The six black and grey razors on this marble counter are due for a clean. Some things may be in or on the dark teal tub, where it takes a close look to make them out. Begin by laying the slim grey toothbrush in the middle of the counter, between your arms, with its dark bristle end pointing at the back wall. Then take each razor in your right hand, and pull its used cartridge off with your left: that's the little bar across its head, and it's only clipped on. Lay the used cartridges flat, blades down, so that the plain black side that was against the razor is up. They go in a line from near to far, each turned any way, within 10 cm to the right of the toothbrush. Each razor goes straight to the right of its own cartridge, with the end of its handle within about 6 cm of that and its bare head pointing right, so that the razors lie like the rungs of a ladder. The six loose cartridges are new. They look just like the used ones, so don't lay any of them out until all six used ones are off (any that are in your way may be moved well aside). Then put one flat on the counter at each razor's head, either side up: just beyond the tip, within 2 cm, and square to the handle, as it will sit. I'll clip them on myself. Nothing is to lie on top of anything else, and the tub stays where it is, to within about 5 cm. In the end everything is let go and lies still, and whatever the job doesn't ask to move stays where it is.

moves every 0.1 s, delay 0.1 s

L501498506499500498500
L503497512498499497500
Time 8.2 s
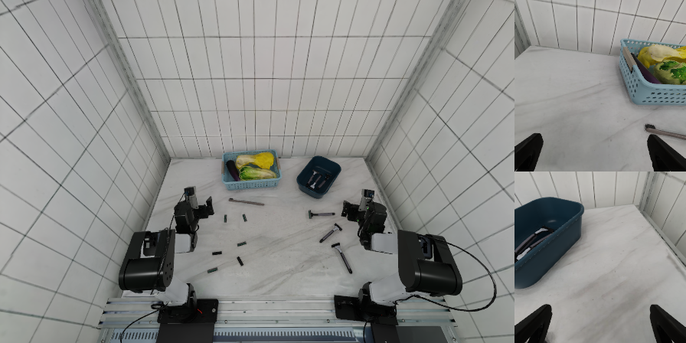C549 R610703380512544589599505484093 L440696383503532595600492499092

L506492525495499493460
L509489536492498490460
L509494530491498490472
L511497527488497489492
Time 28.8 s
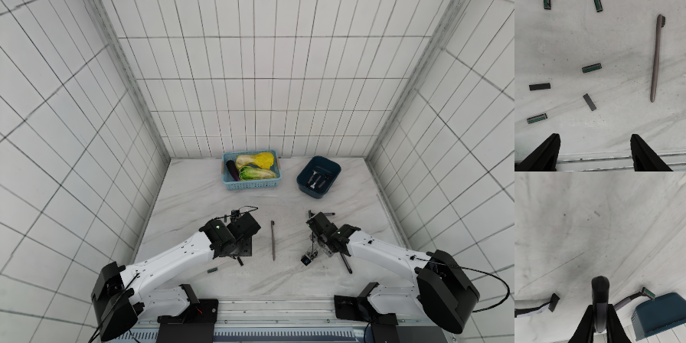C549 R564711338507590543430473567012 L486690326508595531600492497062

R470479475505493498490 L518489510501505501500
R469477479507493499490 L525487512501507502500
R470478482508493500490 L528487512501508503500
R468482488508492501490 L532489512501509504500
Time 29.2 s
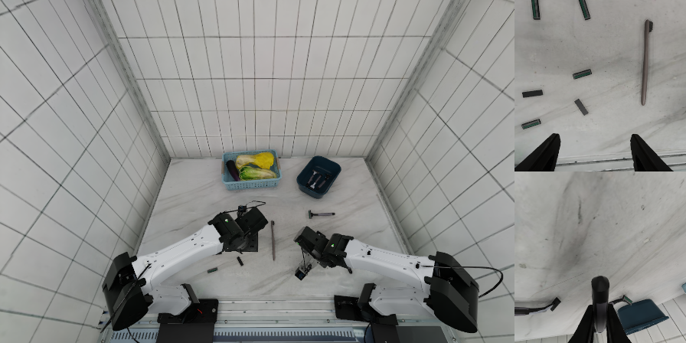C549 R553707329503588547421473556012 L494687330509595530599493492062

R465486493508492501490 L534490512501509505500
R461488496508490501490 L538491514501510506500
R471491500507494501490 L524494509501507505500
R471493503507494502490 L524497508500507505500
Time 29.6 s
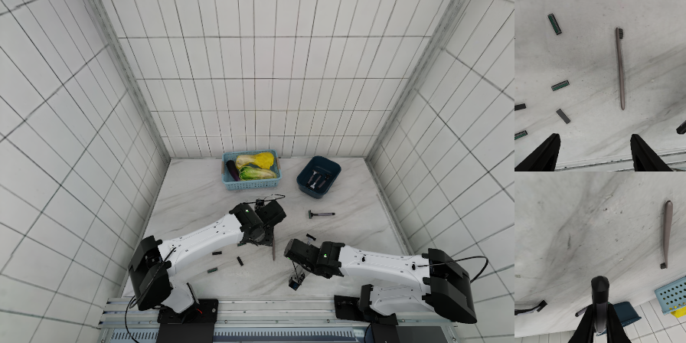C549 R544705325498586550415472545012 L506685334509595530599496483062

R469495507507494502490 L526499508500508505500
R462497507507491502490 L537499512501510506500
R468495506506493503490 L526500507501508505500
R473493507506494503490 L525503505501508505500
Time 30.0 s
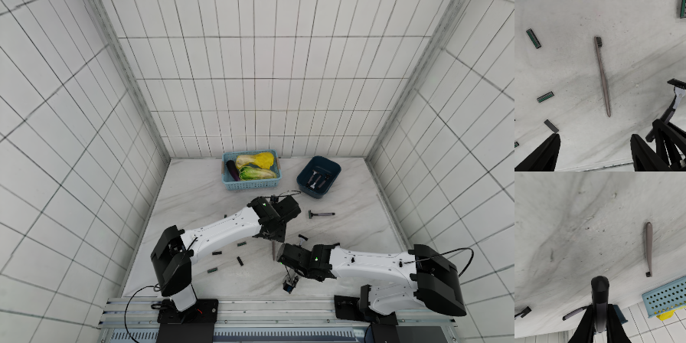C549 R537707325495585552412471539012 L517686337508595529597500476062

R477493507506495503490 L526504505501508506500
R477494507505495502490 L534506508501509506500
R481495506505496502490 L526506505501508505500
R484493506504497502490 L519507502500507505500
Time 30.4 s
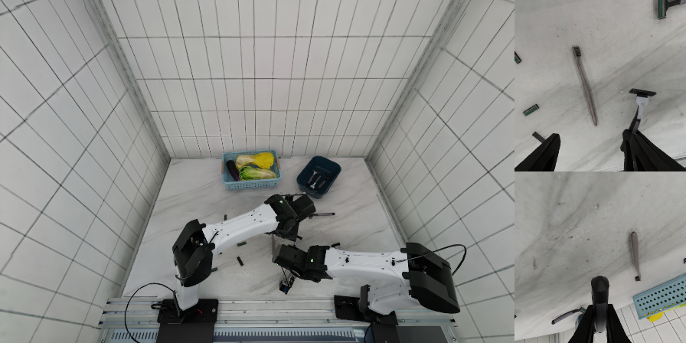C549 R534708326493584554411470535012 L527688340507596529595503468062

R487492505504498502490 L514505501500506505500
R488492504504499502490 L517504502501505504500
R489493504503499501490 L514507501501505504500
R489493504503499501490 L510506500500504504500
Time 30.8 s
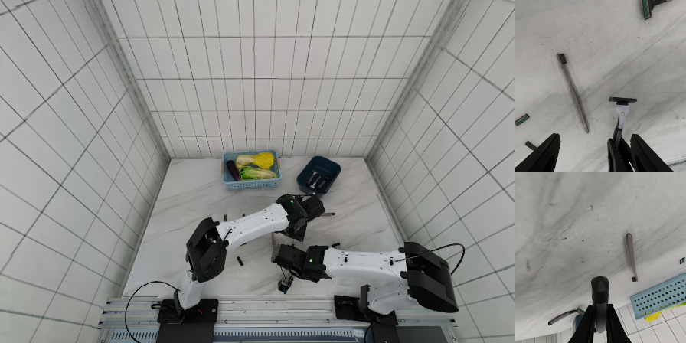C549 R533707326492583555411469534012 L533690340506596528593505463062

R491494503503499501490 L507504500501503504500
R496496502 L507502500501503503500
L506503499501503503500
L506504499500503503500
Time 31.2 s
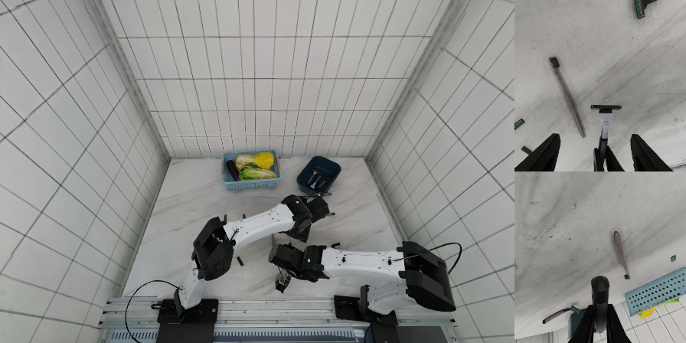C549 R530706327491582556411467533012 L535691341506596528592506461062

L507505500500503503500
L505504500500502503500
L502503499500502503500
L500501498501501503500
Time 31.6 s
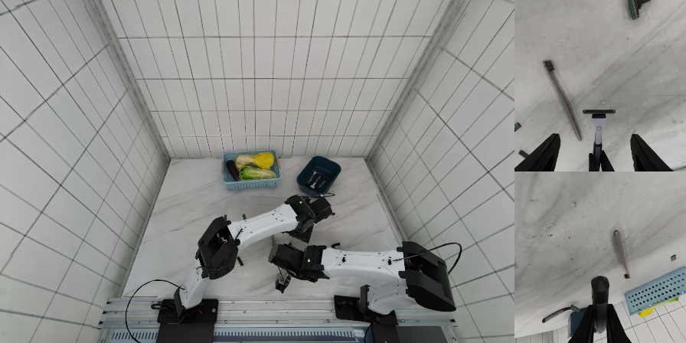C549 R530706327491582557411467532012 L537692341505596528591507460062

hold
hold
hold
hold
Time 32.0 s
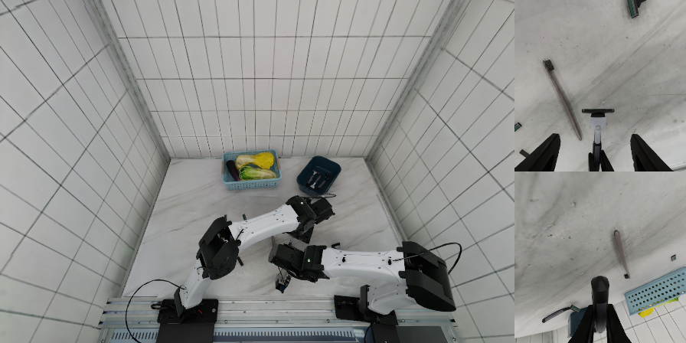C549 R530706327491582557411467532012 L538692341504596529591508459062

hold
hold
hold
hold
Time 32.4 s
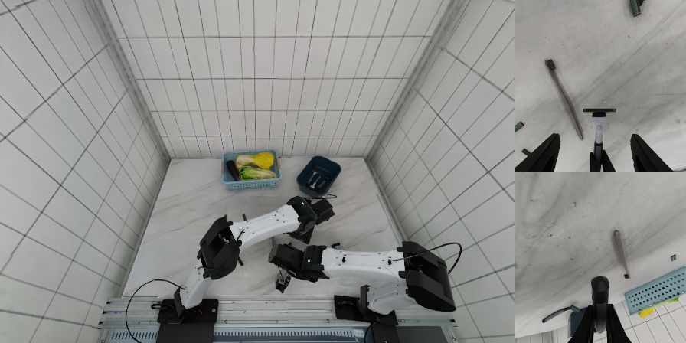C549 R530706327491582557411467532012 L537693341503596529591509459062

hold
L501503501499500500500
L502507502499501501500
L502514503498501503500
L502519503498501504500
L501518504498501503500
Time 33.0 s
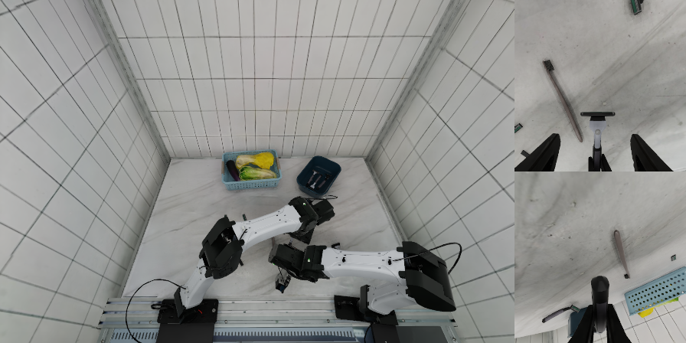C549 R530706327491582557411467532012 L538696341501596528590511458062

L500515504498500503500
L501511504
L501509504499500501500
L500509504499500501500
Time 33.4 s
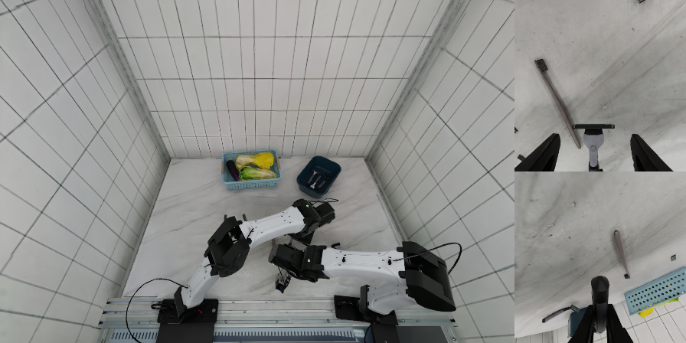C549 R530706327491582557411467532012 L538700341498596526590514458062

L500509504499500501500
L501508504
L501508505499500501500
L501505505
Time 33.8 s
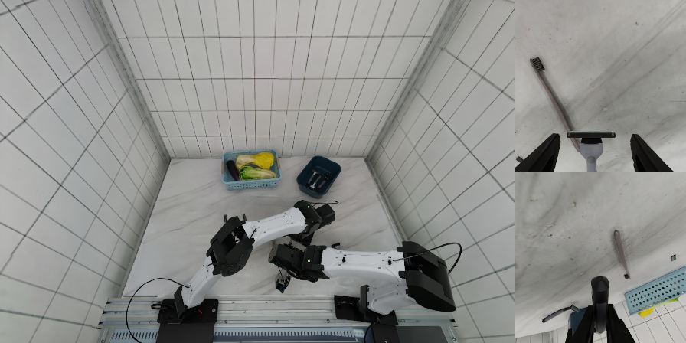C549 R530706327491582557411467532012 L538703341496597525589515457062

L500503505
L498501504
L498500503
L498500503
L498500503
L498500503
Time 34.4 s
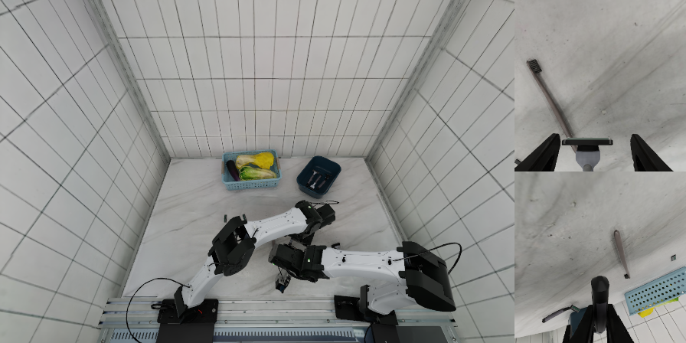C549 R530706327491582557411467532012 L539704342495597525589515457062

L499500502
hold
hold
hold
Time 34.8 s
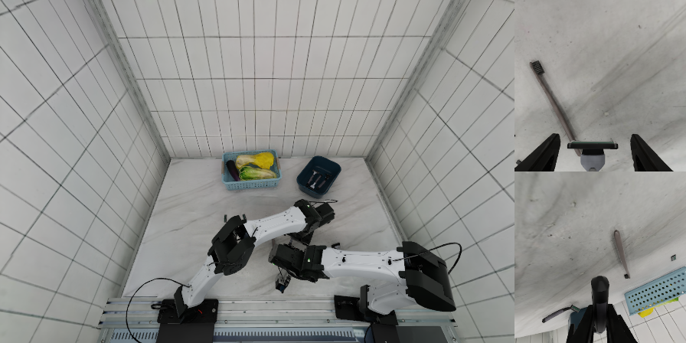C549 R530706327491582557411467532012 L538704343495597525589515457062

L501500499500500499460
L501500499499500499460
L501500499499500499460
L502500499499500499464
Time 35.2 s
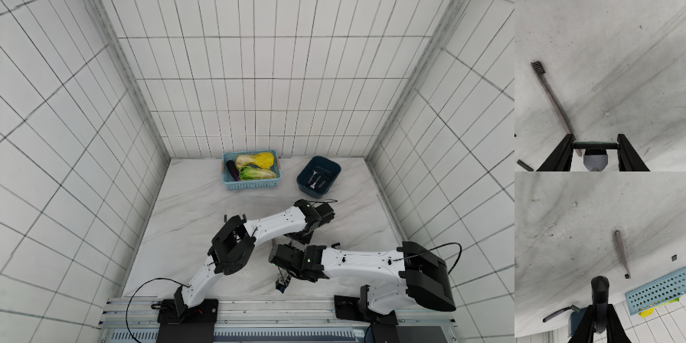C549 R531706327491582557411468533012 L538704343495597525589516458038

L502500498500500499464
L502500498500500499464
L503499502
L503498505
L508495512
L512492518
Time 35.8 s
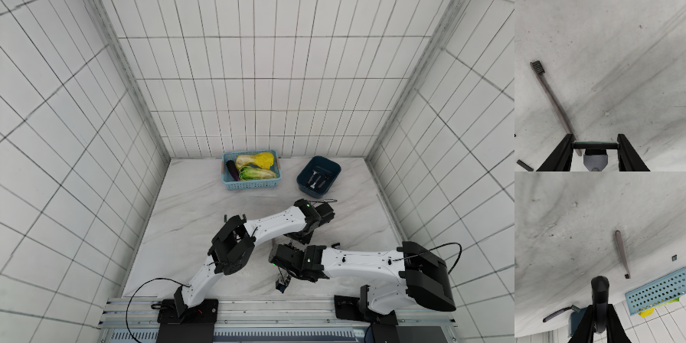C549 R531705327491582557411468533012 L538704343495597524589516457038

L514491522
R497501497 L513491524
R495502495498498502490 L513490525503500497490
R495502493497498502490 L513490526505500496490
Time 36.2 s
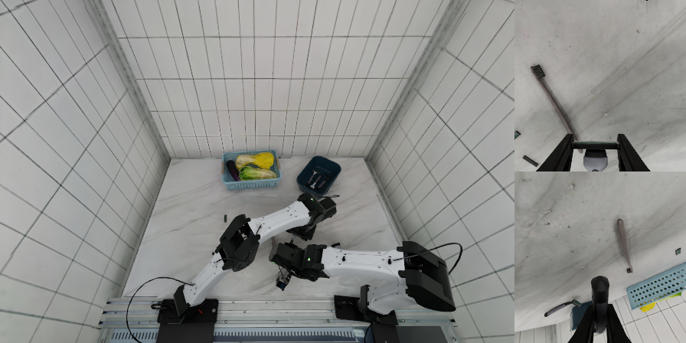C549 R531705329492580559412467533012 L541703347493598520589515457038

R497502495497498501490 L510489522505500497490
R504501501 L502495513503500502490
R506499504502502498490 L498501509501500505490
R506499504502502498490 L494504508500500506490
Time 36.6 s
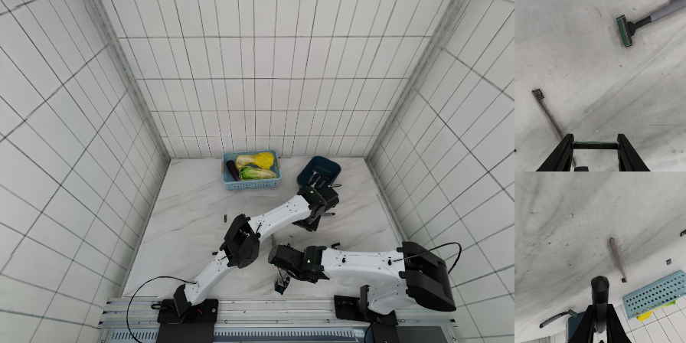C549 R529706326488583555411466531012 L546698352501597525590510458038

R505499504502502498490 L491503506500500506490
R505499504502502498490 L490502505500500506490
R505499503502502498490 L492500505500500505490
R504499502 L493501505501500504490
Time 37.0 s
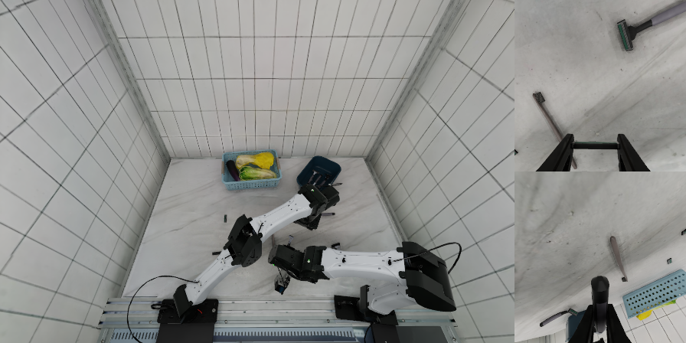C549 R529706326489582556411467531012 L547698354500597524590511457038

R503500502 L492503503500500505490
L490504502500500505490
L491504501500500505490
L492504502501500504490
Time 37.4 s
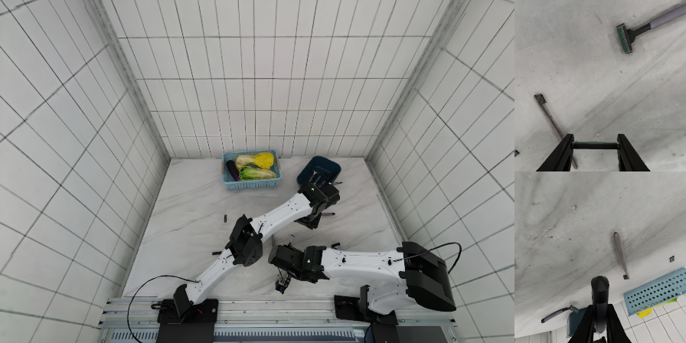C549 R530705327490582557411467532012 L547698355500597524590511457038

L492504501501499504490
L493503502501499504490
L496499502
L497498502
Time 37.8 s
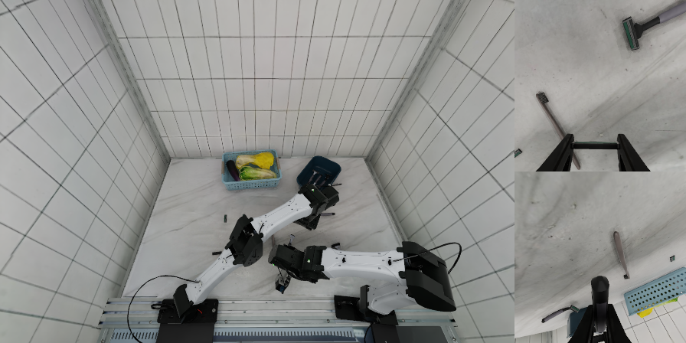C549 R530705327490582557411467532012 L545699355496597524589514457038

L499499501
hold
hold
hold
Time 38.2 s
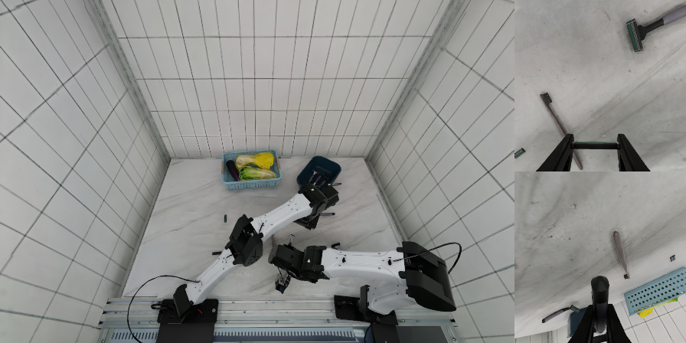C549 R530705327490582557411467532012 L545699355495597525589515457038

R500498494499501501490 L500499495498499499490
R501497488498502501490 L499499491496499499490
R506492475497504503490 L497500480491496498490
R509486464496506504490 L495500470487494496490
R508485469497505505490 L496497472489495496490
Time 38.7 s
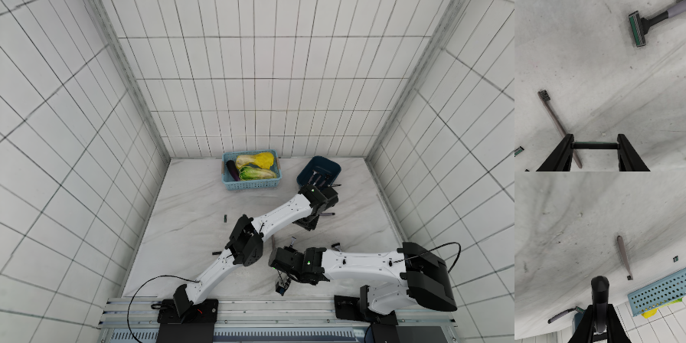C549 R531705321490583555413466535012 L543703352493598519590515458038

R516484471496509504490 L498490470489494493490
R522484472496512504490 L502487469489492491490
R526483469496513504490 L500489464487491491490
R532482472496514505490 L499496458485490492490
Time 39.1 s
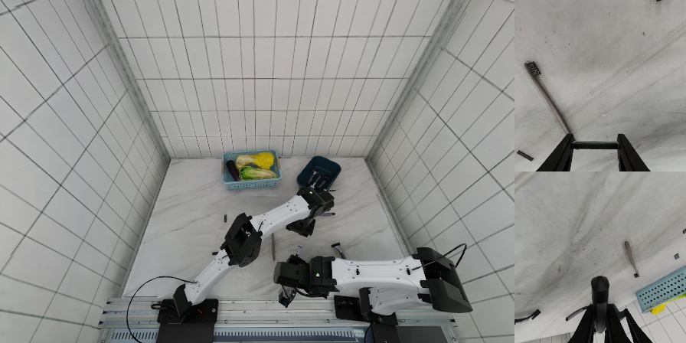C549 R536701312491585552417464543012 L539703344492599507593510463038

R539485479496518505490 L498501454484490492490
R538489486496517503490 L500501459486491492490
R540499493496517502490 L500503460486491492490
R542508499495517501490 L499505461487490492490
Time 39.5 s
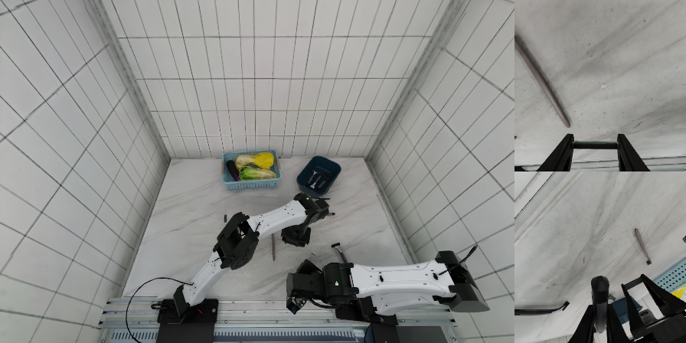C549 R544696307492586551428460557012 L535707333493599492595504471038

R541512502494516501490 L497506461487490493490
R536513506494515502490 L497508462487490493490
R528514506494513503490 L499507466488491493490
R523515505495510502490 L498506469490492494490
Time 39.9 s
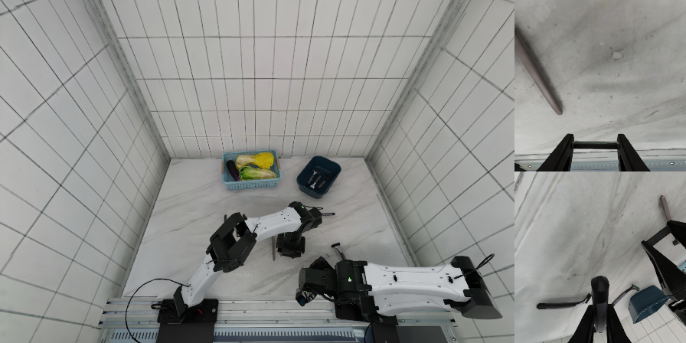C549 R557699310499587549440461570012 L529713322494598479598501479038

R513512502496506502490 L502501477493494494490
R507509501497503503490 L504500481494495495490
R503508500497501503490 L505500484495496495490
R503507500497501503490 L503501484494496496490
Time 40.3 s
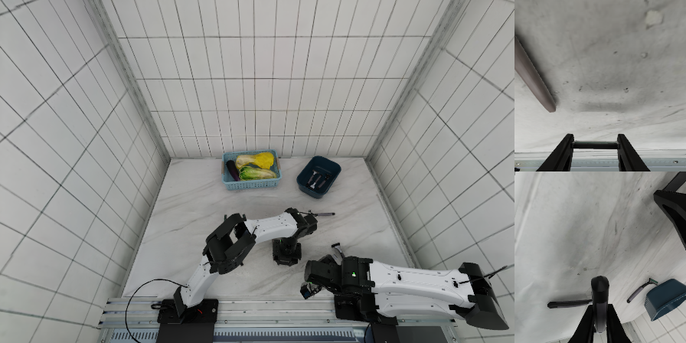C549 R561702311502588547446462575012 L528717318496596474599500484038

R502506500497500502490 L501500484495497497490
R501505499 L503497487496498497490
R500504498 L504497489496498497490
R498504497498497501490 L505498491496499498490
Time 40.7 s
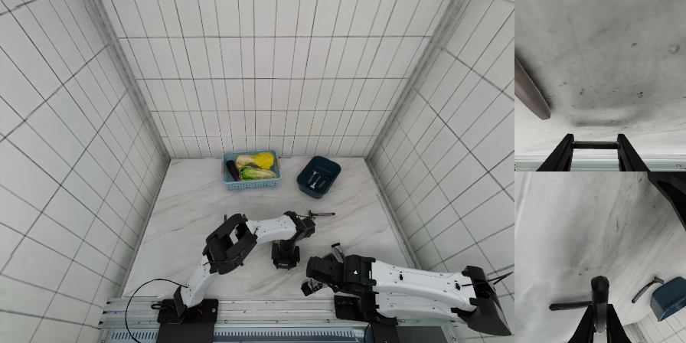C549 R563703312503589546448462577012 L527720316496596471599500486038

R498503497 L504500491496499499490
R498503497 L503500491497499499490
R499502498 L503502491496499500490
R499502498 L502503491496499500490
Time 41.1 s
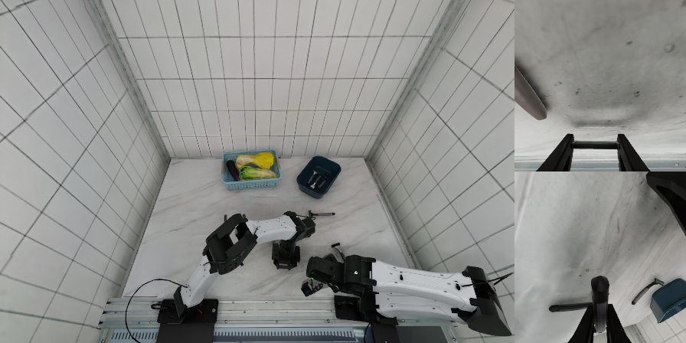C549 R562704312502589545448463577012 L527720316497596471599499486038

R499501499 L502503491496499500490
L502503491496499500490
L502503491496499500490
L501503491496499501490
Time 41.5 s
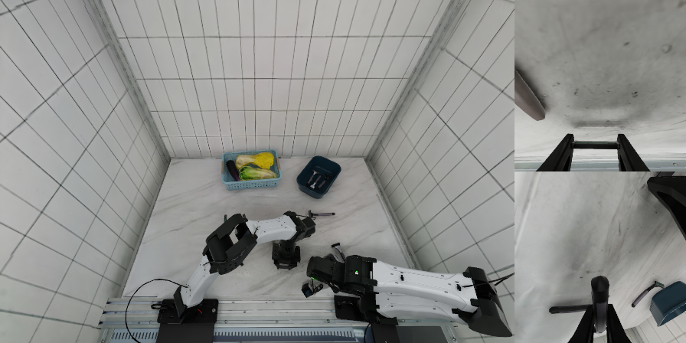C549 R562704311501590544447463576012 L528720316497596471599498486038

L501503491496499501490
L501503492497499501490
L500502494
L499500497
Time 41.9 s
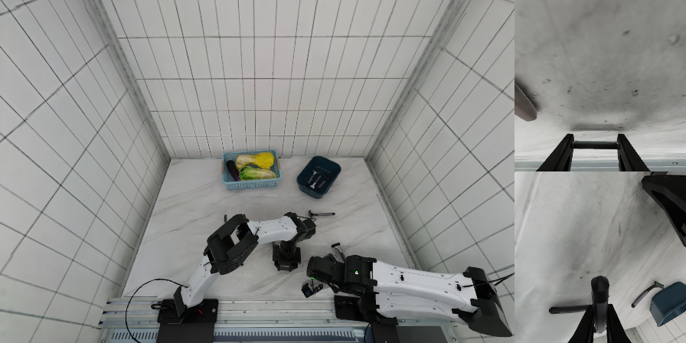C549 R562704311501590544447463576012 L528720314497595468599498487038

hold
hold
hold
L498500500500500501514
L498501500500500501512
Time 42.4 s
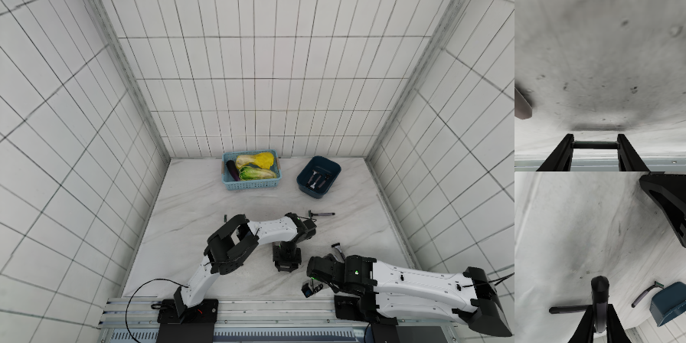C549 R562704311501590544447463576012 L528720313498595468599498487038

L498500500500500500510
hold
hold
L501499501
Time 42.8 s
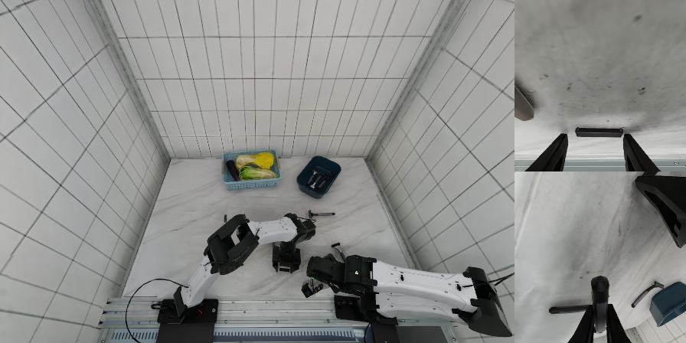C549 R562704311501590544447463576012 L527721313497594467599499487049

L502495503
L502492504501500498500
L501484505503501496500
L500477506504502494500
L494466507507507491514
L489457507510511489514
L481455506512516489508
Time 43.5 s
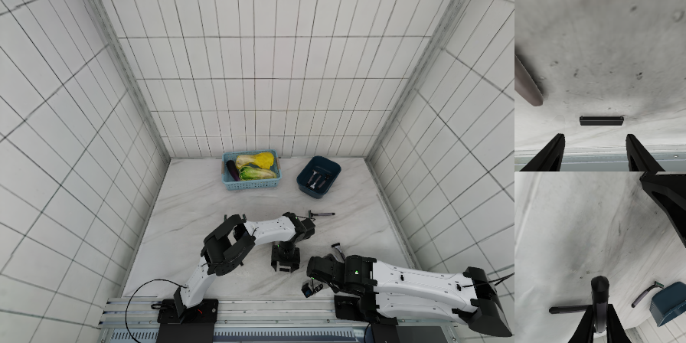C549 R562704311501590544447463576012 L526715313500595470599495484061

L477457504514520489500
L472462503514523491500
L470466502515525492500
R498501500500502500490 L470468503516526493500
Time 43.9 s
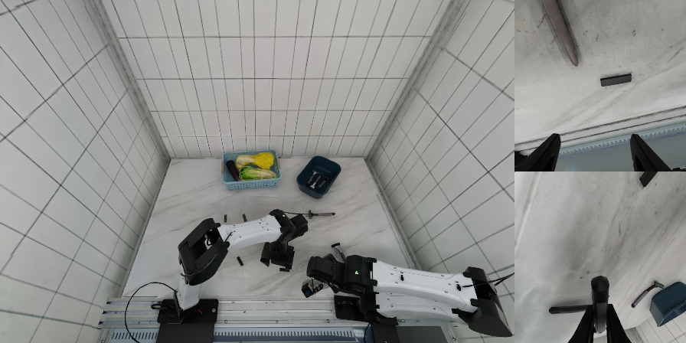C549 R562704311501590544447463576012 L519705312505598479594489468061

R496502500499505500490 L469470502516526493500
R492503501498510502490 L468472502517526494500
R486502502498514504490 L468474502517526494500
R478503503497520507490 L467477502517527495500
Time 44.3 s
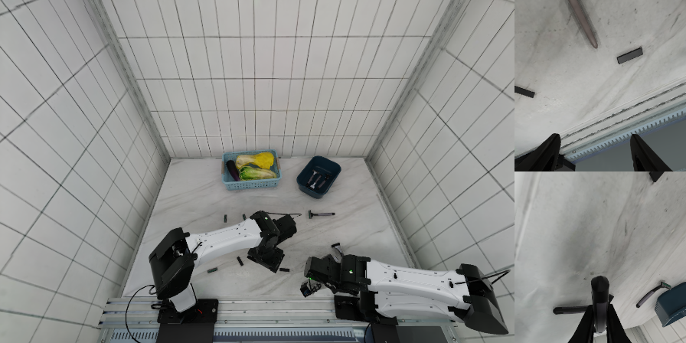C549 R563706311506590542449466579012 L509696311507599490584489447061

R472503504497524509490 L467479502517527496500
R470506504497527510490 L467483502518527497500
R470508504497528510490 L467485502518526497500
R472511503497528508490 L467487502519526498500
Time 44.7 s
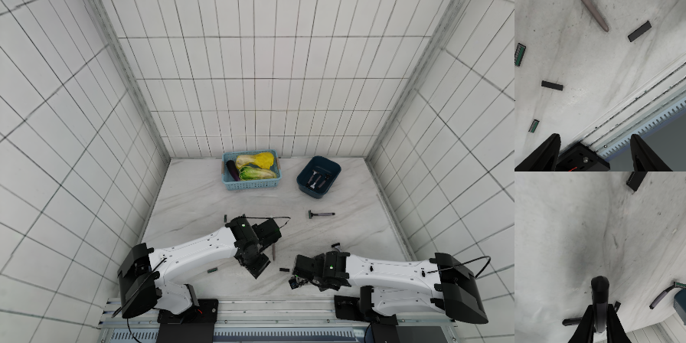C549 R556710312513592537470468590012 L496691309510599503567496425061

R473513503497527507490 L468489502519526498500
R479508502498520507490 L480492504515519499500
R484508501499515505490 L483494505514518500500
R487507500499512503490 L486496505513517500500
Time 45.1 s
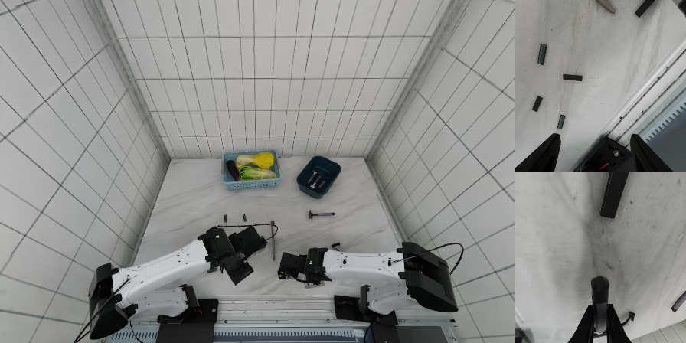C549 R551714313518593532488470595012 L487689308512598513553504415061

R487508501498510501490 L484497504513517500500
R489506500499507501490 L490494505512513498500
R491503500499505501490 L493494506511511498500
R493502500499504500490 L495496505510510499500
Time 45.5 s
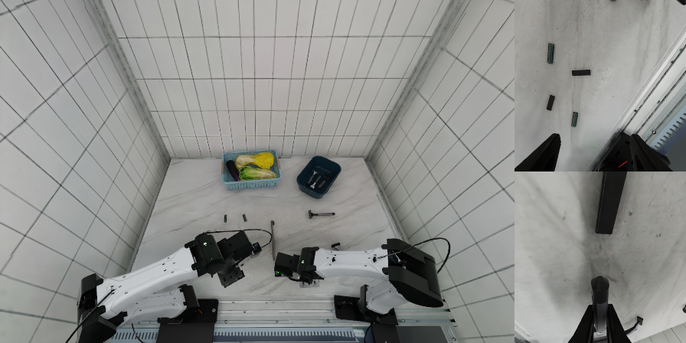C549 R550718313522593529495471596012 L481689308513597519542512410061

R493503500499503499490 L495497505509510499500
R494503500498502499490 L495496505509509499500
R494502499 L496496505508508499500
R494502499499502500490 L496496505508508499500
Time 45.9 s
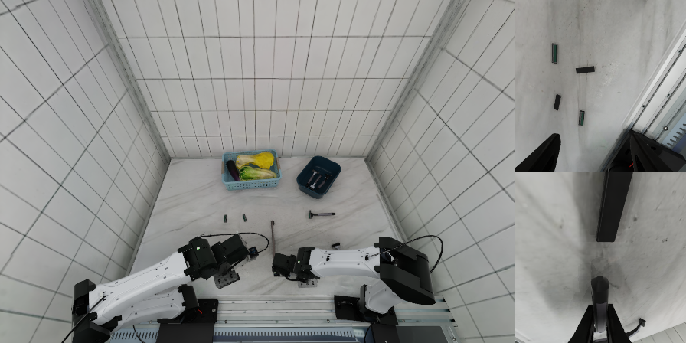C549 R549720313525593528496472596012 L478690307514596524534518408061

R494502500499501499490 L496497505509508498500
R494501500 L498497505507506498500
R494499500 L501496506506505498500
R495498500 L505495506505503498500
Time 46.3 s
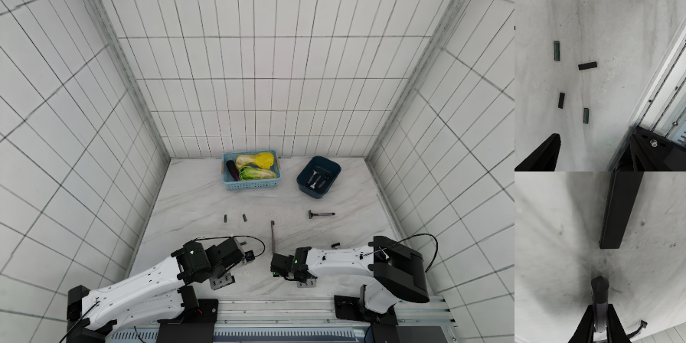C549 R549721313527592527496473596012 L475690307514596526529521407061

R495498500 L505495506505503497500
R496498499 L505495506505502497500
R498499499 L506495506504502497500
L505496505504502497500
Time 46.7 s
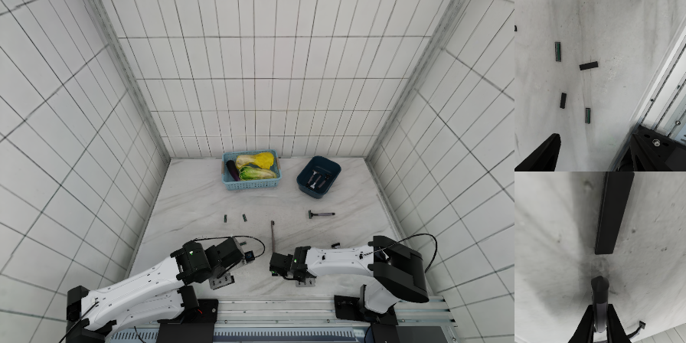C549 R548720314525593528497472596012 L475690308514595527528522407062

R502500498 L504496504503501497500
R502500498 L503497503502500498500
R502500499 L502498501
hold
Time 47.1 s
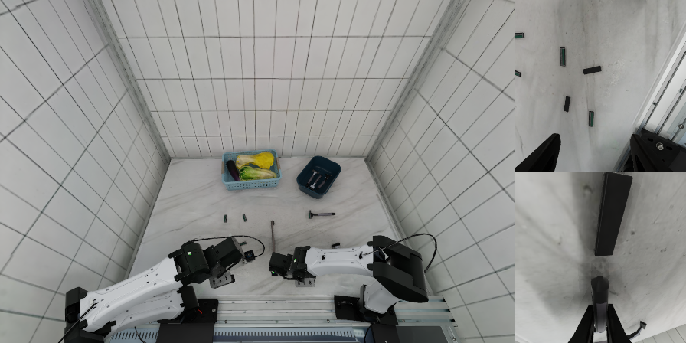C549 R548720313526593527498473596012 L476689309516594529528524407062

hold
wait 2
R500500500500500500514
R500500500500500500511
R500500500500500500509
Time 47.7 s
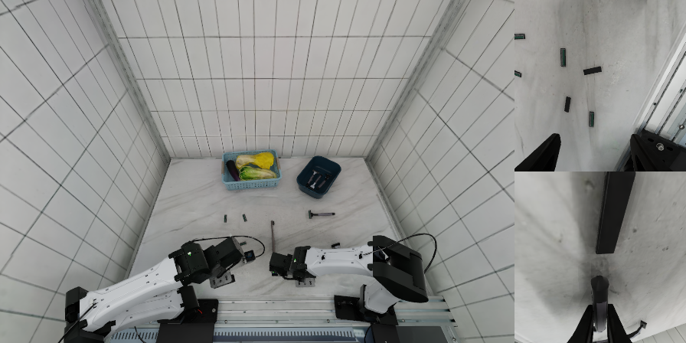C549 R548720313526593527497473596024 L476689308516594529527524407062

hold
hold
hold
R499496500501500502500
R498492499501499505500
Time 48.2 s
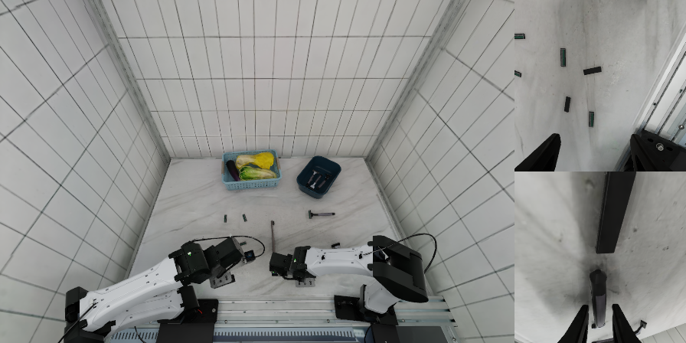C549 R548720313526593527497473596023 L476689308516594529528524407062

R496482498503499510500
R494473497505498515500
R494467498506500518523
R495468499505502518523
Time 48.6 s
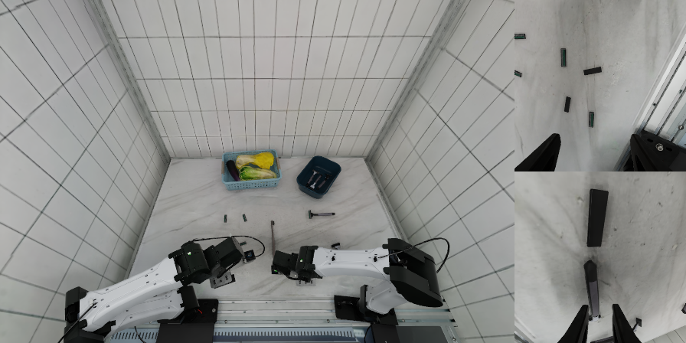C549 R545713313513594531500468595033 L476689309517594530528524407062

R493473506503508516513 L502501502501502500500
R490478512501512514500 L504502504503504501500
R485481521500518512500 L510504509507509502500
R479480530499523513500 L515505514510513503500
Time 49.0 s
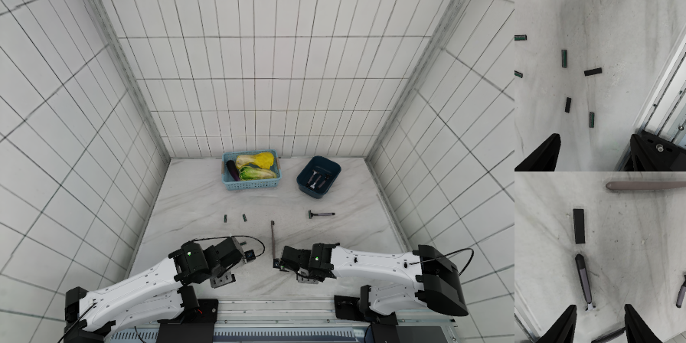C549 R543705316503594533514467593046 L477688309518593531526526407062

R478483534499525512500 L521508519514517505500
R480487535498526512500 L523511522516519506500
R483488536498525511500 L525513523518521508500
R484488538498526512500 L526511524520521508500
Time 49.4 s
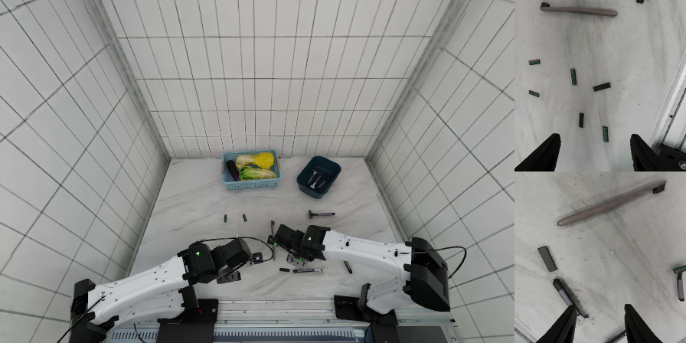C549 R537700327502595531540471587046 L484690314518590539510538408062

R486488541499526512500 L527510523521522508500
R488489542499526512500 L526508522522521507500
R491490543499526512500 L525507521522520508500
R492490544499525512500 L525507520522520509500
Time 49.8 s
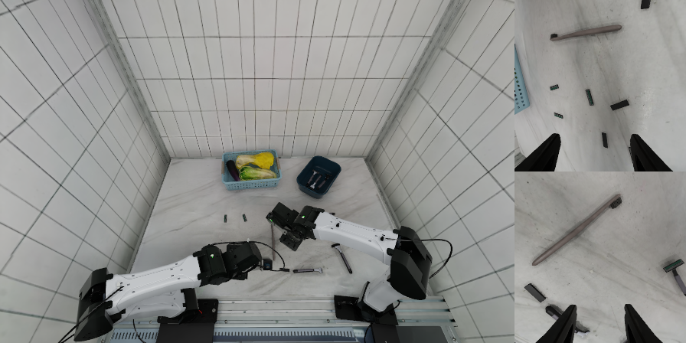C549 R534697341501596529565478573046 L492693319521583551488554417062

R494493530500518509500 L518505515517514507500
R496494531500518509500 L517504514517514507500
R498494534500519509500 L517504513518514508500
R496495530500515508500 L513506511515511507500
